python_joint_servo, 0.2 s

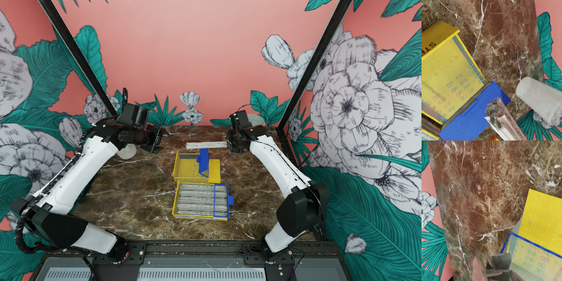R joints 20 97 92 -52 -1 105, 409 -154 217, 51 21 -84, -85 -4 -53, 13. L joints -20 92 97 -58 11 -86, 377 136 277, 50 -38 -78, 71 -33 62, 61. Camera -52 -61 799, 64 -1 -77, 0 -100 1
right.servo_j([0.347, 1.695, 1.611, -0.900, -0.015, 1.826])
right.gripper.move(0.013)
left.servo_j([-0.346, 1.601, 1.699, -1.012, 0.184, -1.493])
left.gripper.move(0.061)

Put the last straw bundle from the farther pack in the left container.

right.servo_j([0.406, 1.715, 1.629, -0.761, 0.039, 1.883])
right.gripper.move(0.010)
left.servo_j([-0.364, 1.578, 1.657, -0.904, 0.210, -1.677])
left.gripper.move(0.062)
